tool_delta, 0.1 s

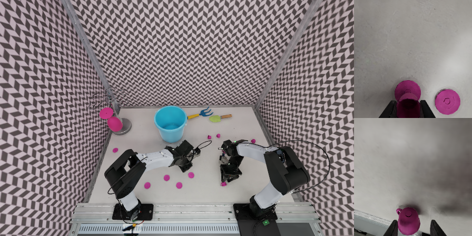R 258 860 250, -21 89 -41, 96 27 7, 36. L 48 844 340, 37 91 19, 50 -2 -87, 26. Camera 887, -2 77 64, 100 2 0

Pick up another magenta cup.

R506494506503502501501 L501499504502501501493
